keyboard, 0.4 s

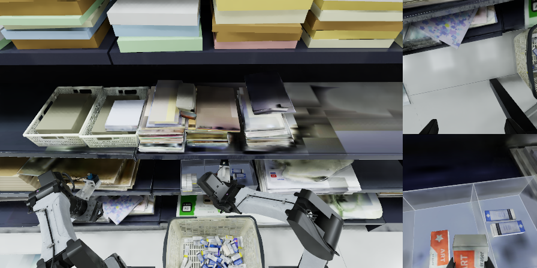R 94 789 432, 16 57 80, 99 -6 -15, 24. L -395 757 275, 5 98 21, 98 -1 -18, 63. Camera 882, 0 76 65, 100 0 0

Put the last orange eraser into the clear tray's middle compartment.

R> d4 f31 w14 k13 q1 l1 x10 L> x1
